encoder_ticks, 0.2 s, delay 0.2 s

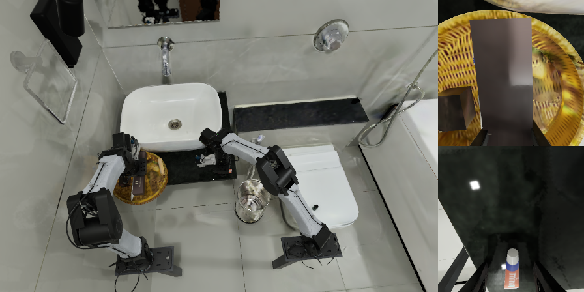R joints 41 138 114 -67 0 -39, 346 -7 14, -2 -1 -100, 98 -17 -2, 49. L joints 6 93 62 -45 2 6, 332 340 86, 25 0 -97, 0 -100 0, 37. Camera -116 21 986, 52 -2 -86, -7 -100 -2
2514,3623,3345,1288,2046,1603,49,2117,3101,2751,1537,2069,2113,37

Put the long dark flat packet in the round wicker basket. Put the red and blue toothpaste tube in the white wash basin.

2514,3594,3412,1196,2054,1600,50,2126,3130,2685,1632,2072,2122,32
